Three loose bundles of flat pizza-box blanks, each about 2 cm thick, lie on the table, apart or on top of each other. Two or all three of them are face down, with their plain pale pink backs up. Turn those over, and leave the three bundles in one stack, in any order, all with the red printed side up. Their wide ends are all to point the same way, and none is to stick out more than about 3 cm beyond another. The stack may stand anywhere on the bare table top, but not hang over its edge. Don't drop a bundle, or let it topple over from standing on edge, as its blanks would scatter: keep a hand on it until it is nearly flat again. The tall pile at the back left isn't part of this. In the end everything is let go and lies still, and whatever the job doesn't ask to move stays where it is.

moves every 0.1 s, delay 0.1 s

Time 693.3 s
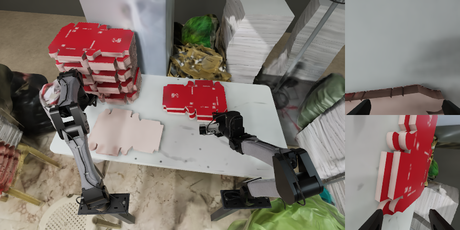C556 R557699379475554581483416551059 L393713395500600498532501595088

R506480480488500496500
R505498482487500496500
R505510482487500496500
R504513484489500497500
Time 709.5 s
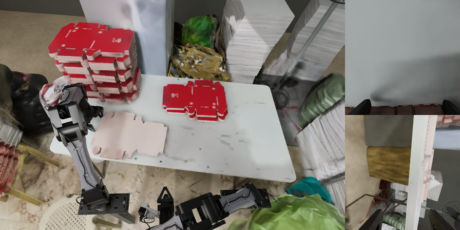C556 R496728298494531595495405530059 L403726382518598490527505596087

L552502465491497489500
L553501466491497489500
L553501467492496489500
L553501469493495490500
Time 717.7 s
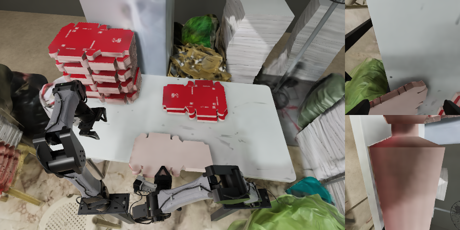C556 R493701315496542591509410542020 L424690355526596495515501599090

R504446501504496498490
R505456505509496496490
R504461507512496495490
R503461507513496496490
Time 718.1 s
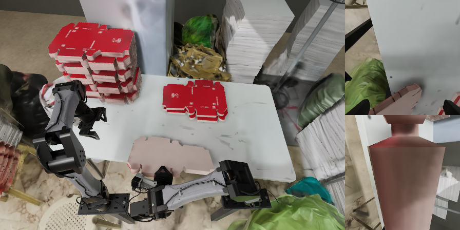C556 R493695312495552585512416552020 L424690355526596495515501599090

R502461508513496497490
R501462508513495498490
R501463508514495498490
R501465509514496499490
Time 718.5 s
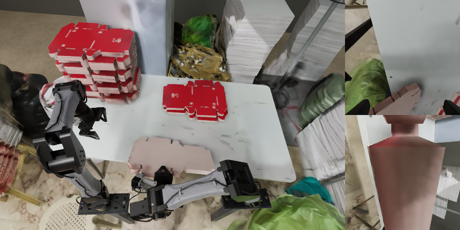C556 R494694312496553585510416553020 L424690355526596495515501599090

R501469509514497499490
R500475510514497500490
R499481510513497500490
R498485509512498501490
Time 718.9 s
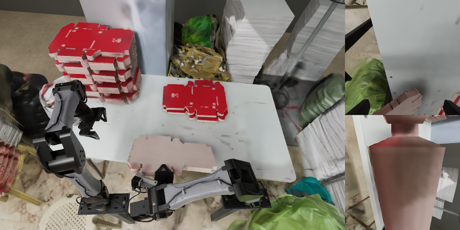C556 R494689312495550586508414551020 L424690355526596495515501599090

R498488507510498501490
R498491506509499501490
R498492506508499501490
R497492505508499502490
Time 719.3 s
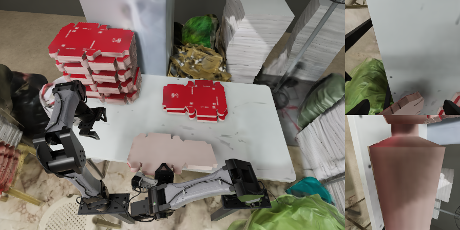C556 R494688313495549587507413549020 L424690355526596495515501599090

R497492505508499502490
R497492505508499502490
R498485503506498504490
R498477501504498506490
R500459495499496511490
R501442490494495515490
R503431485490493519490
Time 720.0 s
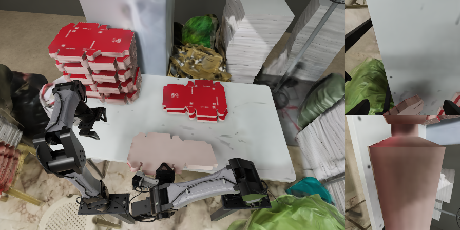C556 R495682311490551586512415552020 L424690355526596495515501599090

R503427482487493521490
R504434481486493522490
R505444479485494521490
R504456478484495521490
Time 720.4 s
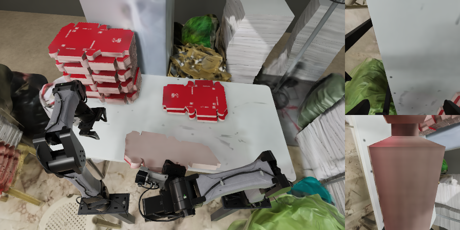C556 R499661306474558578524426563020 L424690355526596495515501599090

R502462475482496523490
R499467474479498526490
R496469473477501529490
R492473474475504531490
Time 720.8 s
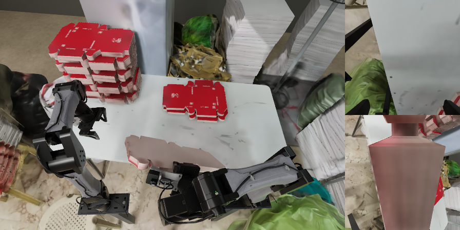C556 R506653300464564568528438573020 L424690355526596495515501599090

R489477474474506532490
R486482476473508533490
R483486476472510533490
R481491480472512533490
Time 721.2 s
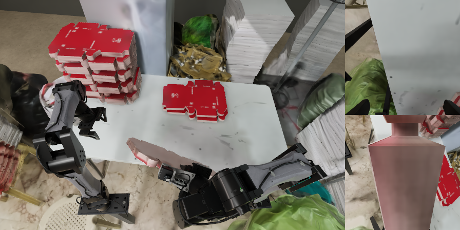C556 R509649296458566562540453578020 L424690355526596495515501599090

R477495482471513532490
R473496487471515533490
R471494491470516535490
R469492498471518537490
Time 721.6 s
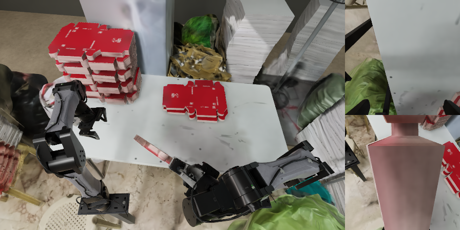C556 R513651296455569557557472577020 L424690355526596495515501599090

R469489505472519538490
R469486512474520539490
R468483515475519540490
R466481519477519541490
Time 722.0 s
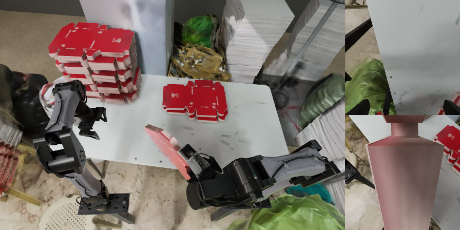C556 R517654305457569559575491565020 L424690355526596495515501599090

R464479521479519542490
R462476524482519544490
R461474526484518546490
R460471529487518548490
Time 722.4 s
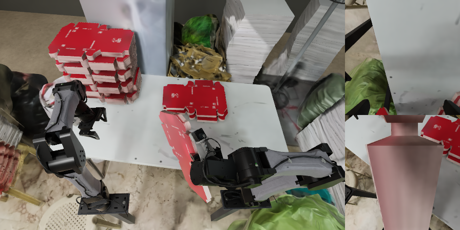C556 R522657316462567564588505546020 L424690355526596495515501599090

R459467532489518549490
R457463535492518551490
R456460538494518552490
R455458540497517554490
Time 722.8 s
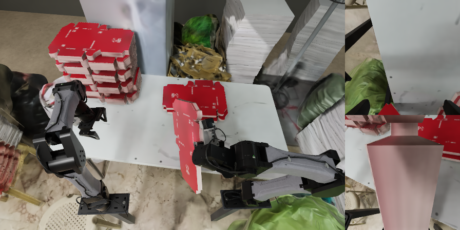C556 R526660328470563571595518524020 L424690355526596495515501599090

R456455543500517555490
R453454531501511551490
R453454535503511550490
R451453526504507546490
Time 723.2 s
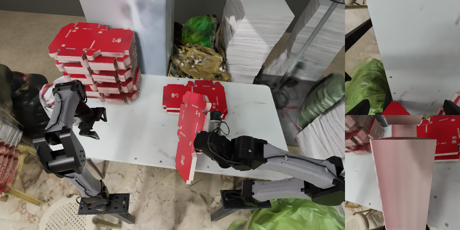C556 R529661338474559576595531508020 L424690355526596495515501599090

R454453535506510549490
R453451529506507546490
R452450524507504544490
R450448517507500541490
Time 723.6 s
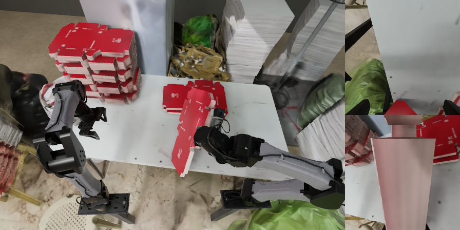C556 R530662343478557579593538499020 L424690355526596495515501599090

R450448514507499540490
R449449513507498540490
R450449513507498539490
R451448512507498539490
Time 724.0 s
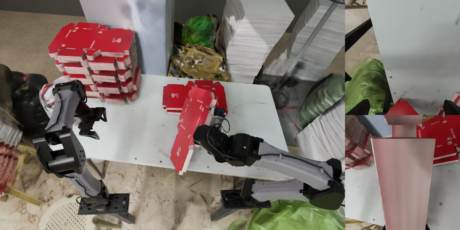C556 R529662344478556580592540497020 L424690355526596495515501599090

R458450525509503542490
R467452539511509544490
R471452538512510541490
R478457543513513540490
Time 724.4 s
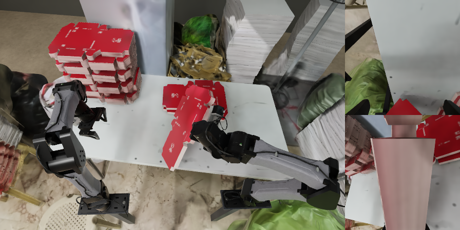C556 R527662349476554581586551491020 L424690355526596495515501599090

R482461546514514539490
R480461540515512537490
R483461544516513538490
R486460547518514540490
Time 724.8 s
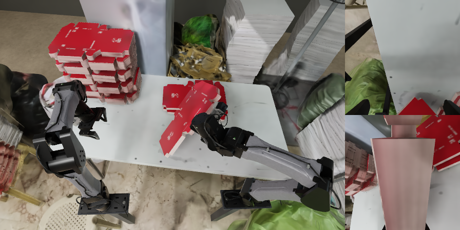C556 R530666359486552584578558477020 L424690355526596495515501599090

R485457543518512540490
R488458547520513541490
R490459548521513541490
R488458545521511540490
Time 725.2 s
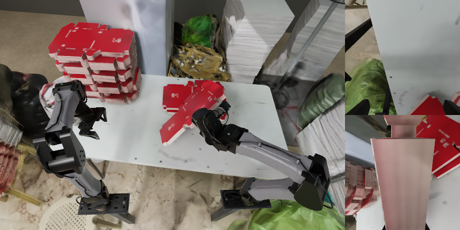C556 R534670367493550586568566467020 L424690355526596495515501599090

R490459547522512540490
R492459548523512540490
R490457546525510540490
R492459549526510540490
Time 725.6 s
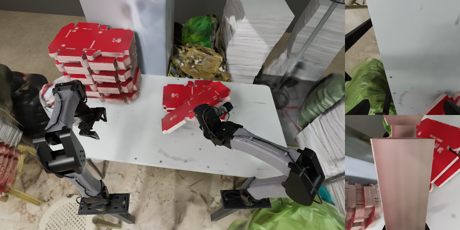C556 R540677378504548587552574457020 L424690355526596495515501599090

R492460550527510540490
R490458548527509540490
R490459548528509539490
R492460547528509537490
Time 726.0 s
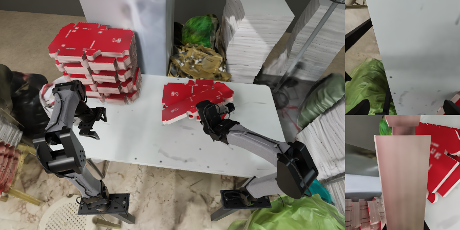C556 R543681386508547588536581454020 L424690355526596495515501599090

R493459542527508533490
R494456537527507529490
R494455533526506527490
R494453530526505524490
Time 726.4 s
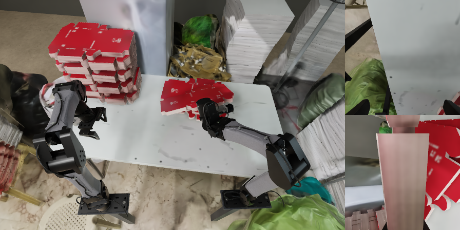C556 R545684391510545589524585454020 L424690355526596495515501599090

R495452529526504523490
R493450528526503522490
R491450527526503522490
R490450527526503522490
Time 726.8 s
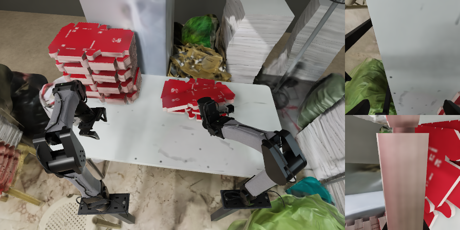C556 R547686394513545588518587454020 L424690355526596495515501599090

R489449526526502521490
R489448525526501521490
R488447523526500520490
R487447522525500520490
